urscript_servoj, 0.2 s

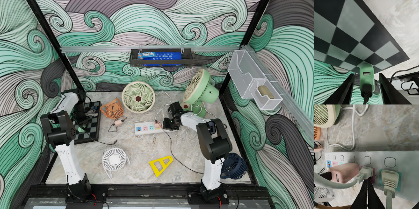R joints 20 109 69 -26 -21 22, 379 -100 45, 24 46 -85, 10 -89 -45, 0. L joints 13 125 108 -84 -12 50, 362 424 90, -22 17 -96, -62 -78 0, 50. Camera -128 -68 867, 65 2 -76, 1 -100 -2
servoj([0.3494, 1.9072, 1.2071, -0.4542, -0.3612, 0.3882]) # right
rq_move(255) # right
servoj([0.2274, 2.1816, 1.8887, -1.4639, -0.2156, 0.8795]) # left
rq_move(115) # left

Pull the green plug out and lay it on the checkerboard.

servoj([0.3539, 1.9218, 1.2040, -0.4589, -0.3688, 0.3971]) # right
servoj([0.2356, 2.1651, 1.8540, -1.4709, -0.2413, 0.8739]) # left
rq_move(110) # left
